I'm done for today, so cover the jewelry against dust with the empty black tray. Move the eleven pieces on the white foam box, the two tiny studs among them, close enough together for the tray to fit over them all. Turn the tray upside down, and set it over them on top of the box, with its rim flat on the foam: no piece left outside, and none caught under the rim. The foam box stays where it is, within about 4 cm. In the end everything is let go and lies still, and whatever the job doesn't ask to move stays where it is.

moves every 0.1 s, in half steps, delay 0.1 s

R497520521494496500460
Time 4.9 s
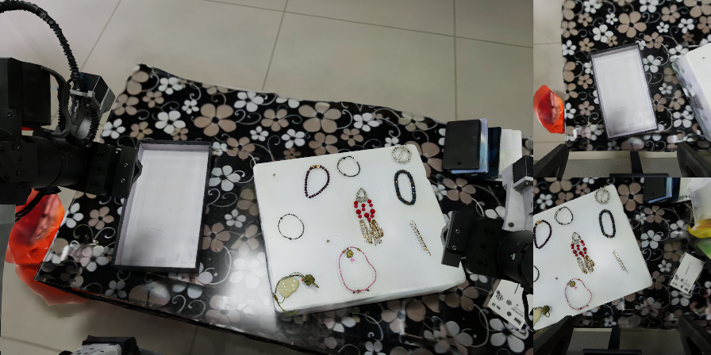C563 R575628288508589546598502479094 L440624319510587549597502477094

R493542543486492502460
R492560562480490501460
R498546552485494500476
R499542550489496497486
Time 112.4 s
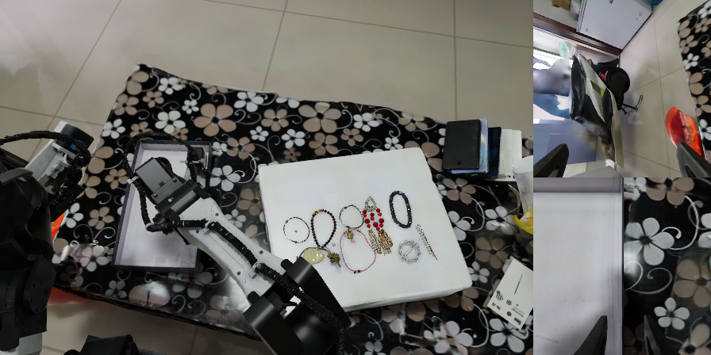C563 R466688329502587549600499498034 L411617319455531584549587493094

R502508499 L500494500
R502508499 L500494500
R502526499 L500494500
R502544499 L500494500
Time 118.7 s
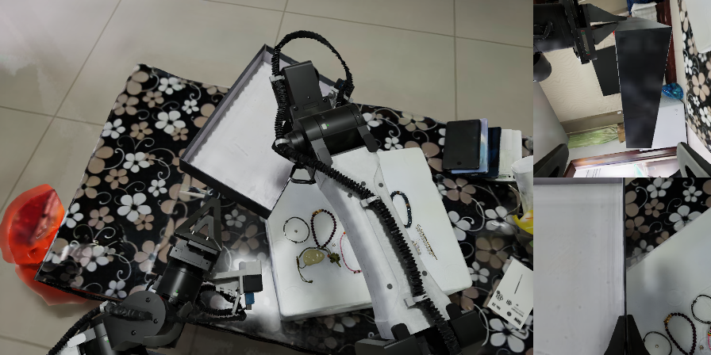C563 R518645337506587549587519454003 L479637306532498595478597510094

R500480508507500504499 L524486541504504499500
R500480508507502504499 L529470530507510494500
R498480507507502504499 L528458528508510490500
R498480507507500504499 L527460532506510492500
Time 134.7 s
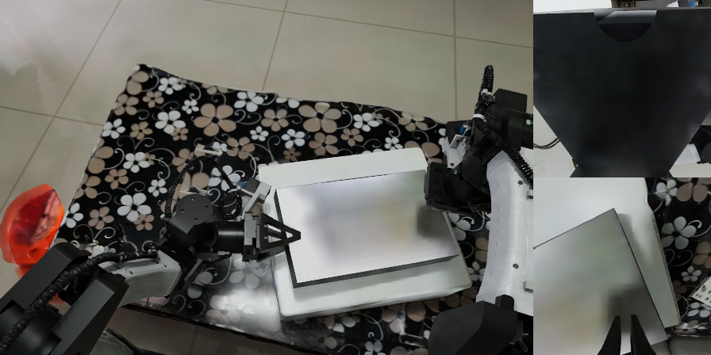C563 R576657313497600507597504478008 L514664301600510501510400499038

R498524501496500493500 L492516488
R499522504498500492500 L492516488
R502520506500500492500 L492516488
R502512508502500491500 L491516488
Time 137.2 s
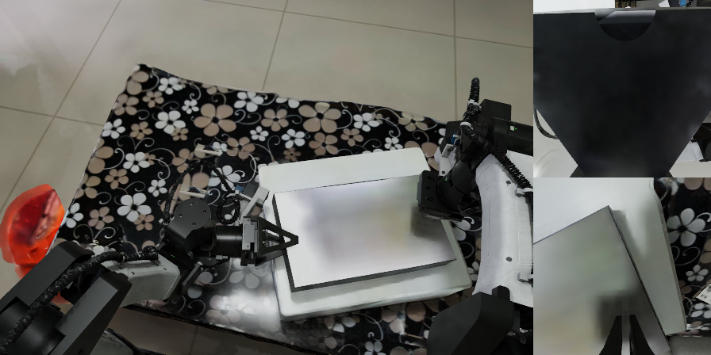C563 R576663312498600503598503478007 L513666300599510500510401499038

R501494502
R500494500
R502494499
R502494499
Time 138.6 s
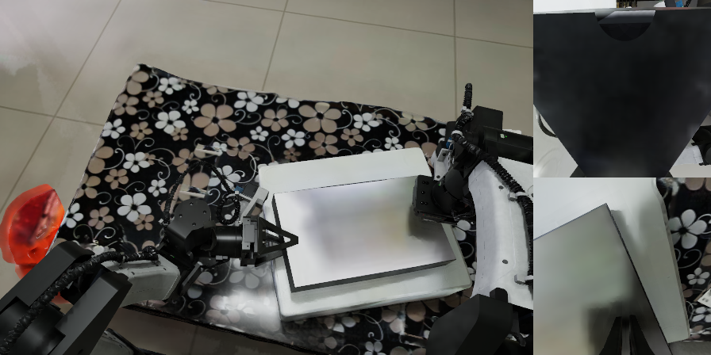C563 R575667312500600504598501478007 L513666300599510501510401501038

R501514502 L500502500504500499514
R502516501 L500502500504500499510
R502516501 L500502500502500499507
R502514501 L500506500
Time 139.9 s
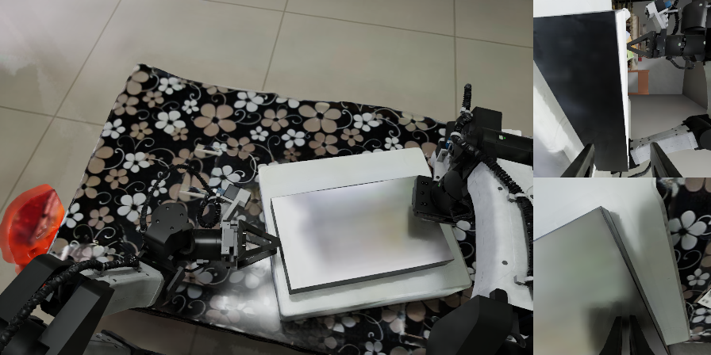C563 R575667312501600505598501478007 L504664298600508501508400495048

R501448502 L460474484487502506500
R514422515506500498540 L471472485481504507540
R525412516510500497540 L479470491479502508540
R529440509506500498540 L487482499477500508526
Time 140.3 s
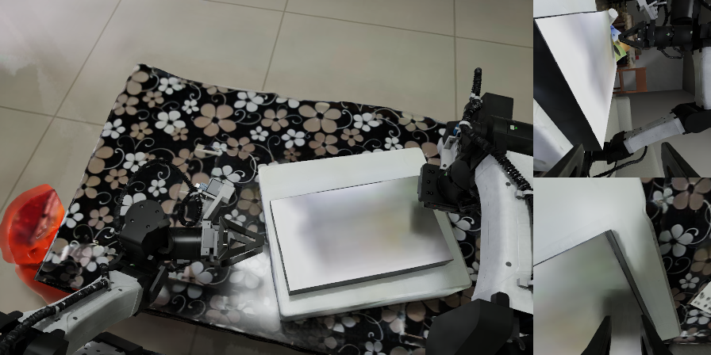C563 R577659316503599512598500478036 L498656296600506501506401490077

R530470502500500500540 L492494502481500507507
R530492496494500502539 L495508505481498507500
R527498499494498502519 L496510507483498507500
R523494500496498501505 L496506509485496506500
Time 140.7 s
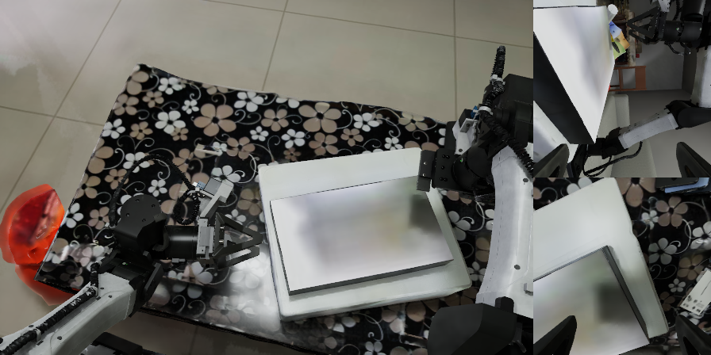C563 R580652320505599516597499477091 L497654295600507499507400493093

R521492501 L496502509487496506500
R520490499498498501500 L496500509489496505500
R521492501 L497498511490496503500
R520496497498498501500 L497496511492496502500
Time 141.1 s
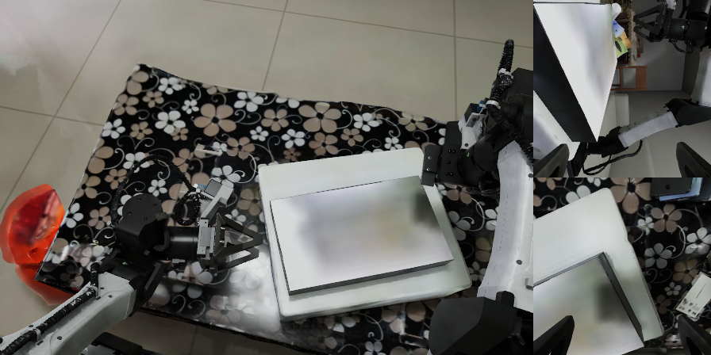C563 R582651321505598518597499477094 L497655295600508499508400496093

R515498496 L497496511492496502500
R512502492 L497496511492496502500
R511502493 L497496511492496502500
R511502493 L497496511492496502500
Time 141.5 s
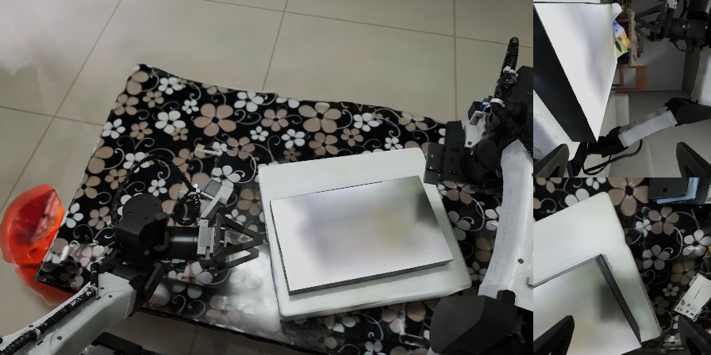C563 R583650322506598519597499478094 L497655295600508499508400496093

R511502493 L498496509492496502500
R511502493 L499498504492498502500
R511502493 L499502502492498502500
R509500494 L498502501492498502500
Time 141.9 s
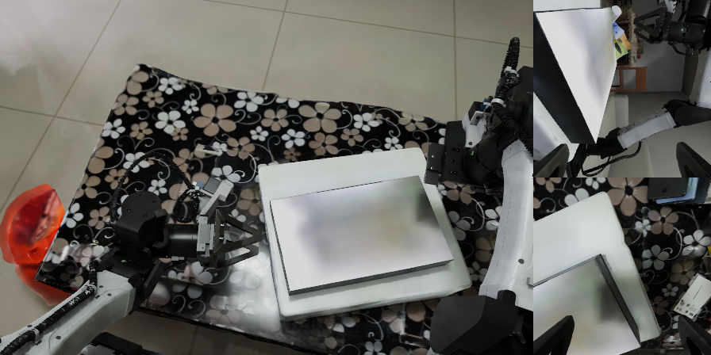C563 R584650322506598518597498478094 L497655296600509499509400496093

R503500497 L499500502494498502500
hold
hold
hold
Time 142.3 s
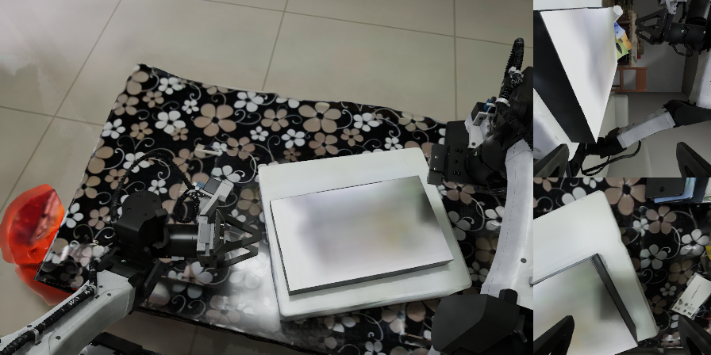C563 R585650321506598518597498478094 L497655296600509499509400497093

hold
hold
hold
hold
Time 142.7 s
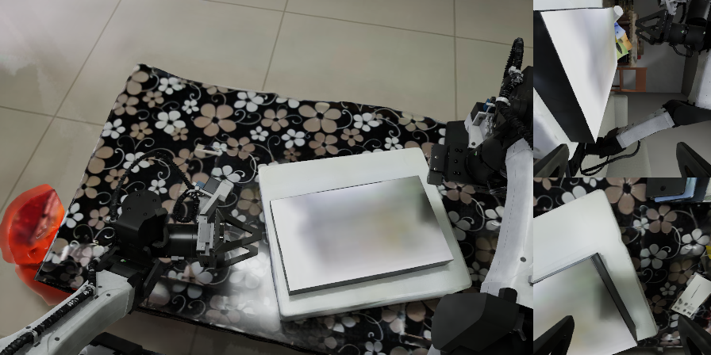C563 R585650321506598517598498478094 L497655296600509500509400498093

hold
hold
hold
hold
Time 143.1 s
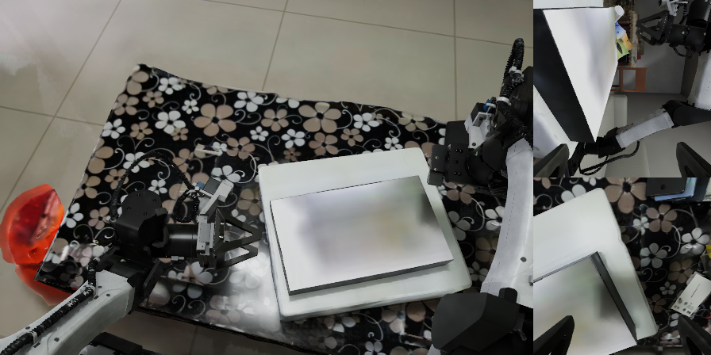C563 R585650321505598517598498478094 L497655296600509500509400500093

hold
hold
hold
hold
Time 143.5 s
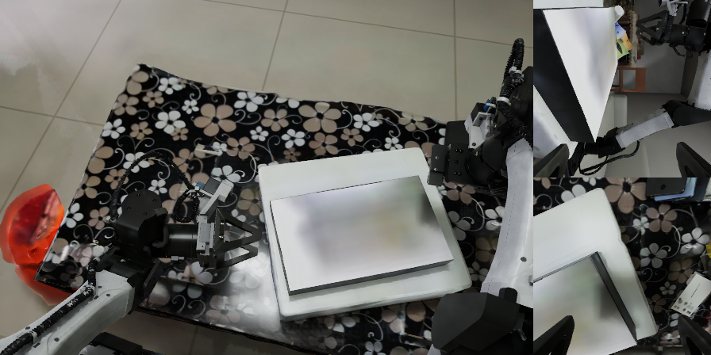C563 R585650321505598517598498478094 L497655296600509500509400500093

hold
hold
hold
hold
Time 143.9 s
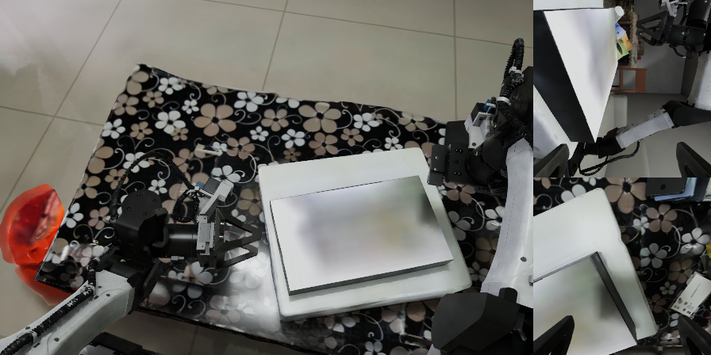C563 R585650321505598517598498478094 L497655296600509500509400500093

hold
hold
hold
hold
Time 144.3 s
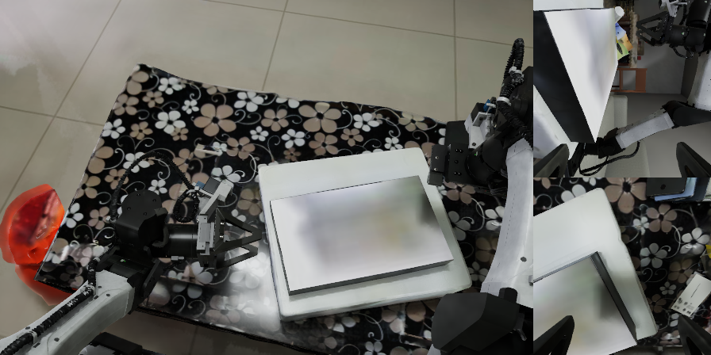C563 R585650321505598517598498478094 L497655296600509500509400500093

done
